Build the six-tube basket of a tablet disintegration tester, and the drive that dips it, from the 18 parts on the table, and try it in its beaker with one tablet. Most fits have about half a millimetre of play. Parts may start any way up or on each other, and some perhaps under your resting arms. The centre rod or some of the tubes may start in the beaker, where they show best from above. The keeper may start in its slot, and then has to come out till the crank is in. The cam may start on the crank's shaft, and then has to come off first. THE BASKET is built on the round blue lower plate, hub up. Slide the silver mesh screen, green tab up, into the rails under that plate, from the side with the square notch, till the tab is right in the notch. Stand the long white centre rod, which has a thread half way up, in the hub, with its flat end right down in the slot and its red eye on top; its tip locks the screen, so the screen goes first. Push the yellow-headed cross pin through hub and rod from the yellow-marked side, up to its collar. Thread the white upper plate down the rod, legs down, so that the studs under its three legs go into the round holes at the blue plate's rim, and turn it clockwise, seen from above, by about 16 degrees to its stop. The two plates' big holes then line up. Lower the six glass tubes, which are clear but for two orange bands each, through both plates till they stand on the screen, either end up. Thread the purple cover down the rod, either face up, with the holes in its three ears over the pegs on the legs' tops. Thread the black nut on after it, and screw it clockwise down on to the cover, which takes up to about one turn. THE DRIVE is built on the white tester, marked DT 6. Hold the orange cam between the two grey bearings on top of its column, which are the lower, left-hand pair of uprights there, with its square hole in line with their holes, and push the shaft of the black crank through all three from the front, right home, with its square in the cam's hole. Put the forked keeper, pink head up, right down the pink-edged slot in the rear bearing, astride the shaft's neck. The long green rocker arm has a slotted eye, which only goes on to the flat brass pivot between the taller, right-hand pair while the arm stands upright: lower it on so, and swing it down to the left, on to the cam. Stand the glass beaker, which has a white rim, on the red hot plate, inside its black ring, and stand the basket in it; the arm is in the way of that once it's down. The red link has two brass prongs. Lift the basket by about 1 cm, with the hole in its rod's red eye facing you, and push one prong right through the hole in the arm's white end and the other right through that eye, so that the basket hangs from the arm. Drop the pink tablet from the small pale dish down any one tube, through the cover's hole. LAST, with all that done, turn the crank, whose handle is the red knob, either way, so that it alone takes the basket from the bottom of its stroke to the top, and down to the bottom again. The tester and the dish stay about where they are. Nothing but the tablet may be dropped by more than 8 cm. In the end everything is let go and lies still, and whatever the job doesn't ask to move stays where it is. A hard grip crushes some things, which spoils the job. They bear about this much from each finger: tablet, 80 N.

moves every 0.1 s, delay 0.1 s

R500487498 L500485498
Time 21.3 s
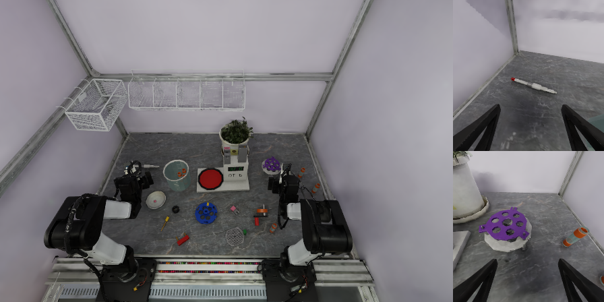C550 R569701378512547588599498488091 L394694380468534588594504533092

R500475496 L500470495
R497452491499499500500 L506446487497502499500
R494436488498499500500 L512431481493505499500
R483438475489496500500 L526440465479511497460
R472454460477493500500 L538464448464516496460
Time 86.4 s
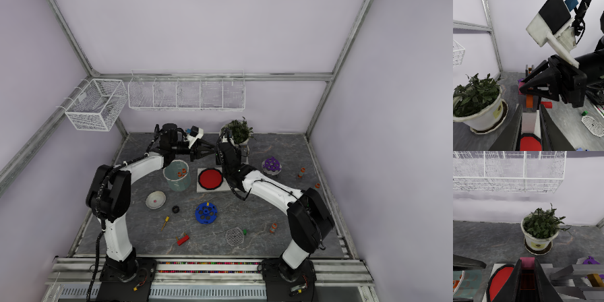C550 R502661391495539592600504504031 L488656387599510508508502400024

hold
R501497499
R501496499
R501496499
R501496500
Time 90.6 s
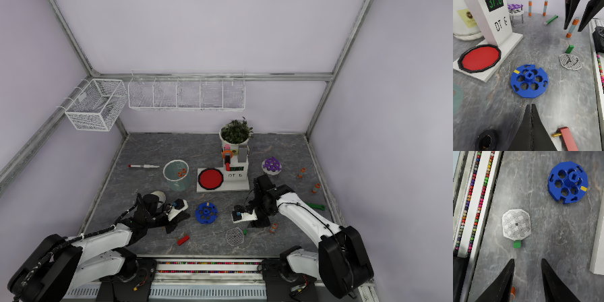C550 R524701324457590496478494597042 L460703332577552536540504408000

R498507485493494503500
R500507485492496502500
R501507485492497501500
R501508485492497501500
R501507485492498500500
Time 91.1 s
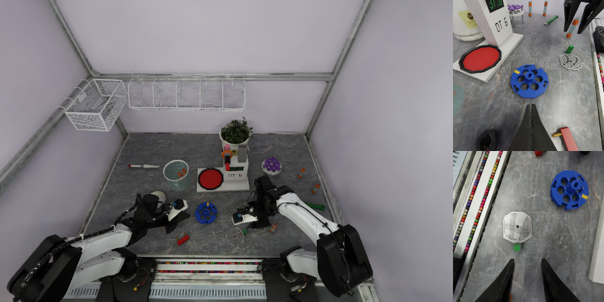C550 R523701323455589493474494597042 L460703332577552536540504408000

R502505488494499500500
R501502492496499500500
R501501496
R501500498
hold
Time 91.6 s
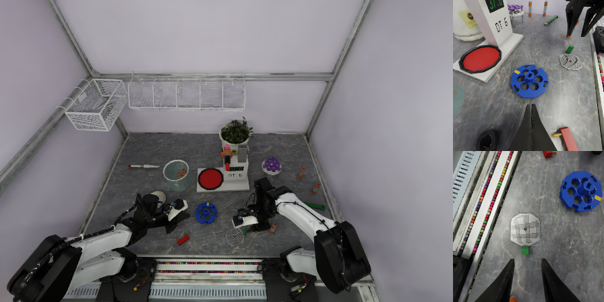C550 R523702320455588488473499596042 L460703332577552536540504408000

hold
hold
hold
R499510498
R498520494
R497526493
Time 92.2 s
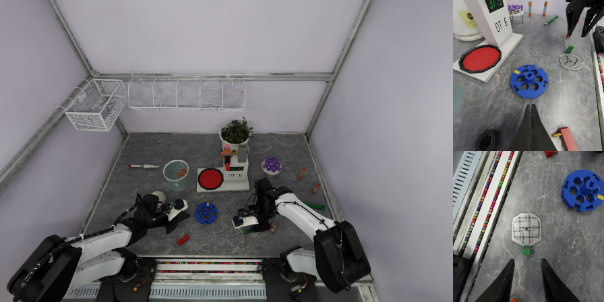C550 R524705319455588487473501596042 L460703332577552536540504408000

R495525497
R493519503503500501500
R492516506504500501500
R493509507504500501500
R494505506503501501500
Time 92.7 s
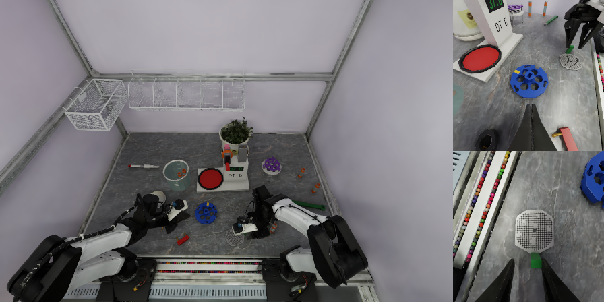C550 R523713316455588486472502596042 L460703332577552536540504408000

R496502505
R497502503
R498502501
R498502501
R498501501
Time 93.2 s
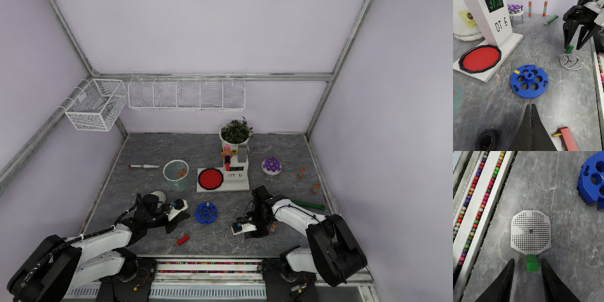C550 R523713317455588487473500596042 L460703332577552536540504408000

hold
hold
hold
R501501500500500500460
R501501500500499500460
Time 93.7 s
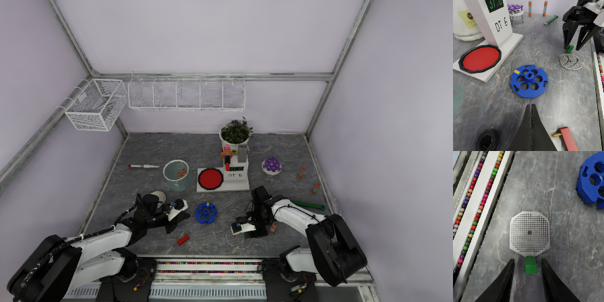C550 R522713318454588488473499596020 L460703332577552536540504408000

R501501500500499500481
R502501500500500499487
R502501500500500499487
R502501500500500499487
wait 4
R500491504500502499490 L502509501
R500481508500505499490 L503518502
R495482528500518499490 L505526504
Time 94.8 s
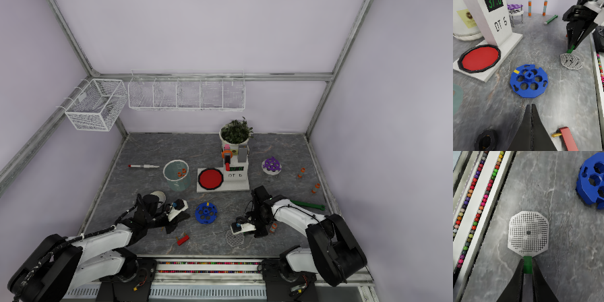C550 R522713318455588487473500596014 L461705332577553535539503408000

R489485548501530500490 L508523508503499499500
R485491556502536501490 L509512513507499497500
R483495558502537502490 L509504517509498496500
R478498546503527503490 L506495517509497496500
R474498535504518504490 L504493513507498497500
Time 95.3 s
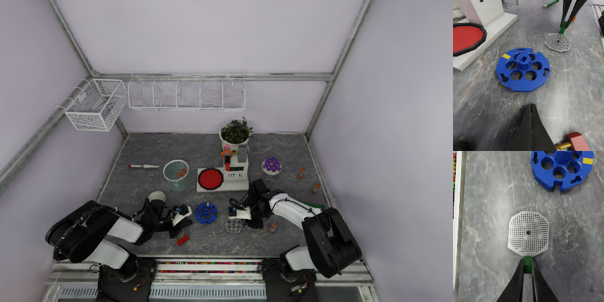C550 R520713330457590500508504600014 L463717331577555531538500407000

R478496524505510504490 L502494509505498498500
R486495517504507503490 L501497507503498499500
R492494513503505502490 L500498506502498499500
R494494511503503502490 L499500505
R494494510503502502490 L499500504
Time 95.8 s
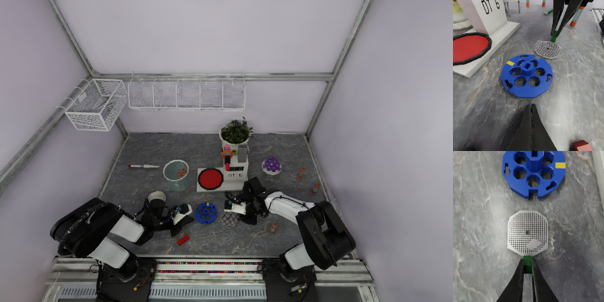C550 R516713334456590504514503599014 L463715333578553534538503408000

R494494510503502502490 L499500503
R494494509503502502490
R494494507503501502490
R495494505
R497495503
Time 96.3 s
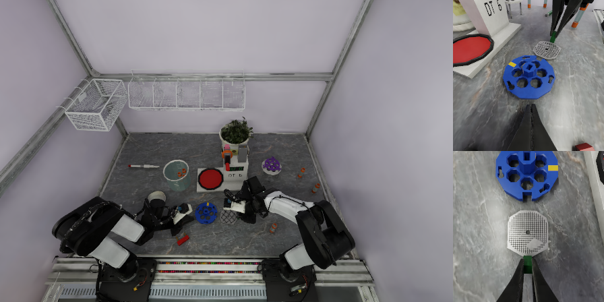C550 R515713336456589507517501599014 L463715333578552535539504408000

R498497501
R499498500
R499498499
R499498499
R499498499
R499498499
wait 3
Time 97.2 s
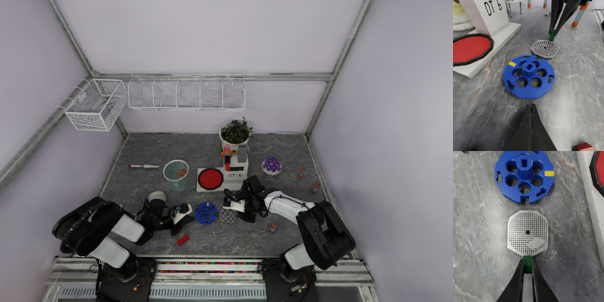C550 R515712337455589508517500599014 L463715333578552535539503408000

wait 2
R495502498499499498490 L504502499
R490504497498499496490 L508504499499500501500
R492504498498499496490 L507503500
R498505501498501496490 L506499503
R505507502498503496490 L503498505
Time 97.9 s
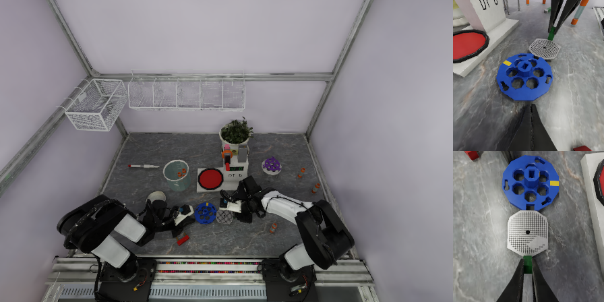C550 R511711336454589507513500599014 L464717332577554534539502408000

R505507502498503496490 L502498504
R505507502498502496490 L502498504
R505507501498502496490 L502498504
R505506501499502497490 L502498504
R504503501 L502498503
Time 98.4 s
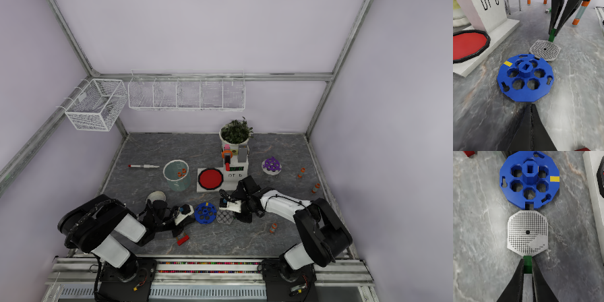C550 R512712336457590506515501599014 L464717333577554535540503408000

R503502501 L502498502
R502501500 L501499501
L501499500
hold
R495501499
R490501500
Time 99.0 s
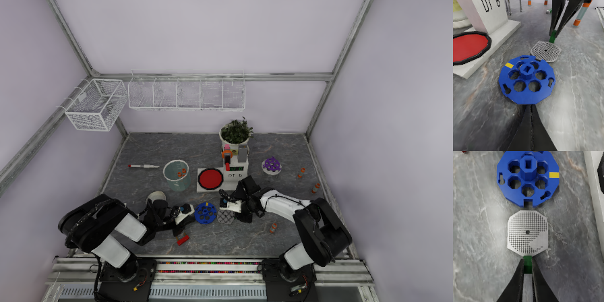C550 R512712336457590506516500599014 L465716333577553535540503408000

R487500501
R483497503501499502490
R483497504
R482496505501500503490
R486496504502500503490
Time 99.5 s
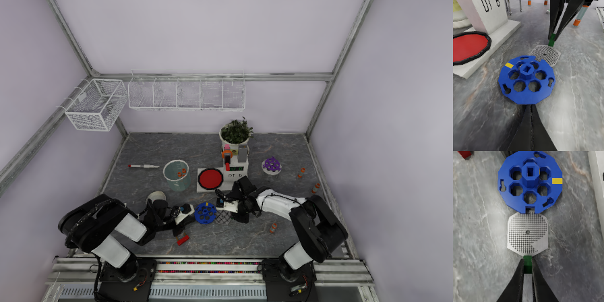C550 R508713336458590504515502599014 L465716333577553535540503408000

R490496504502500503490
R494497504502500503490
R495497503502500502490
R495497503
R495497502
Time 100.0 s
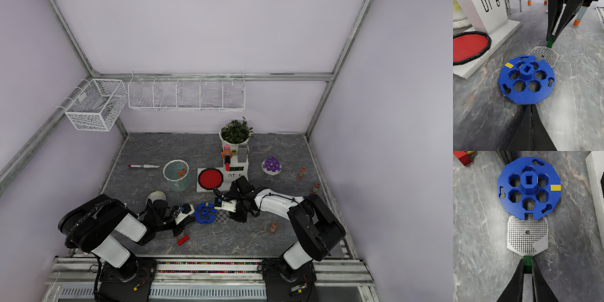C550 R506713336457590505516502599014 L465716333577553535540503408000

R496498502
R497498502
R498498502
R498498501
R498498501
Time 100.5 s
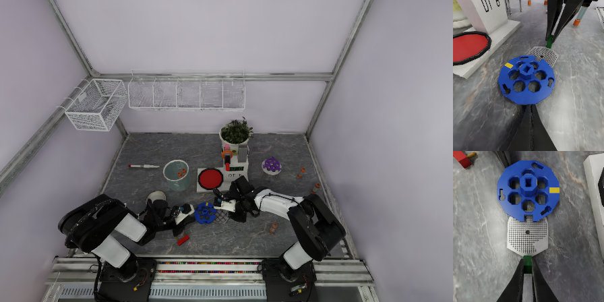C550 R506713337456590506516501599014 L465716333577553535540503408000

R498499501
R499499501
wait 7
R497499500
R494499501
R493500501
R493501501
R493503500
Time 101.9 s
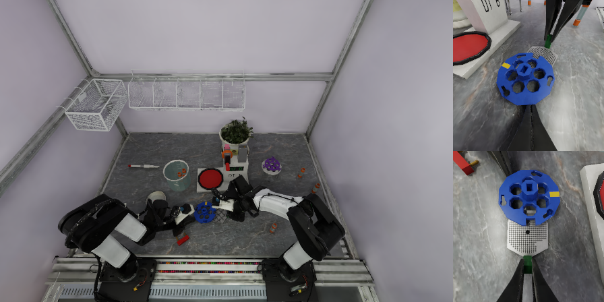C550 R503711337455589507515500599013 L465716333577553535540503408000

R493503500
R492502501
R491501502
R491500503
R490500502
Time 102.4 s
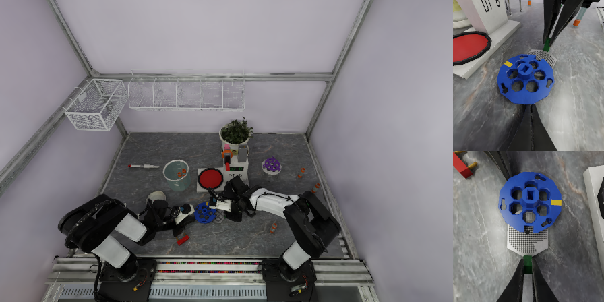C550 R501712337456590506515501599014 L465716333577553535540503408000

R489500502
R489500502
R489500502
R489499503
R489499502
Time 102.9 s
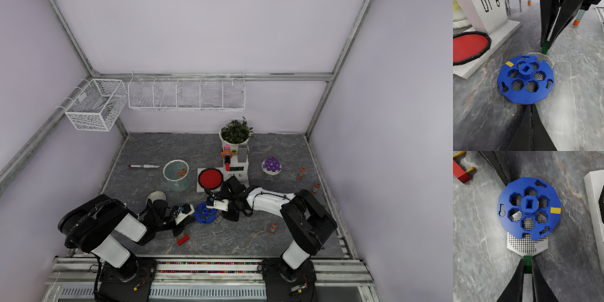C550 R498712338457590506516501599014 L465716333577553535540503408000

R488499502
R487499501
R488500501
R487499500
R487499500
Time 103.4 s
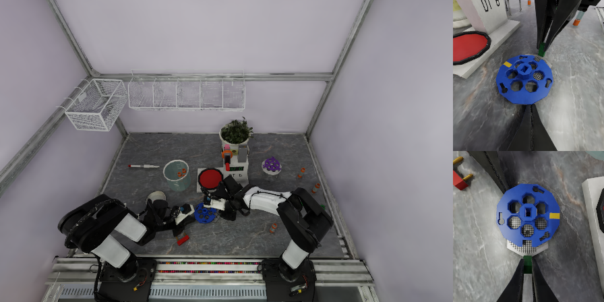C550 R495712338457590507516500599014 L465716333577554535540503408000

R488499500
R488499500
R488500500
R488500500
R488500500
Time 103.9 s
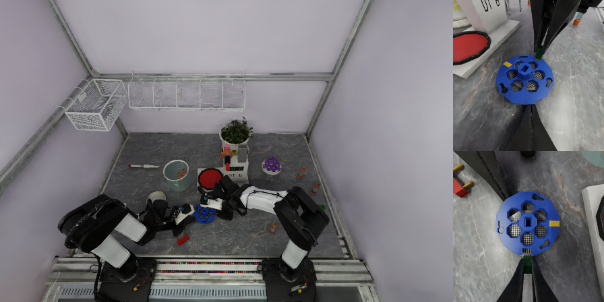C550 R492712339457590507516500599014 L465716333577554535539503408000

R488500500
R489500500
R492500501
R495500500
R497500500
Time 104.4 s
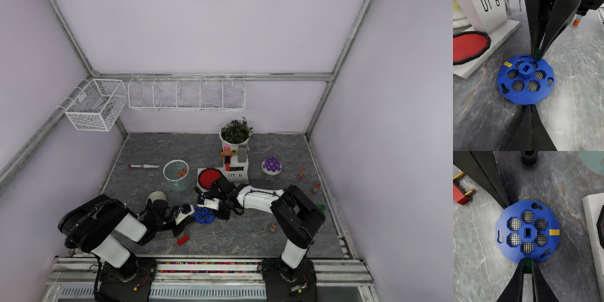C550 R489712339457590507516500599014 L465716333577553535539503408000

R497501500
R497501500
R497501500
R497501500
R498500500
R498499500
R498499500
R498499500
R498499500
R498499500
R498499500
R498499500
R498499500
R498499500
R498499500
R498499500
R498499500
R498499500
R499499500
R499499500
R499499500
R499499500
R499499499500499501514
R499499500500500501514
